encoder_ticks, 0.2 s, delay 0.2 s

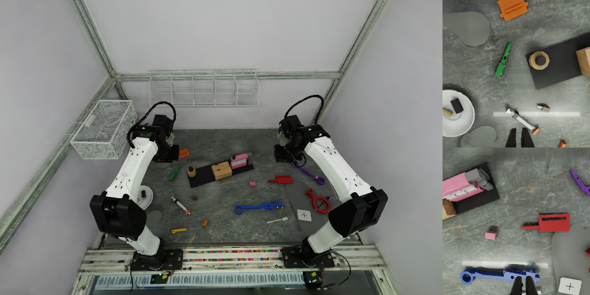R joints 17 94 97 -75 4 16, 342 -218 235, 31 2 -95, 0 -100 -3, 4. L joints -8 93 96 -75 -2 -6, 345 264 234, 31 0 -95, -1 -100 0, 6. Camera -114 58 871, 64 -2 -77, -2 -100 1
2238,3112,3152,1190,2091,2229,4,1961,3101,3142,1192,2021,1975,6

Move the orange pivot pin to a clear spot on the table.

2241,3121,3165,1132,2098,2240,4,1957,3111,3161,1135,2023,1969,5
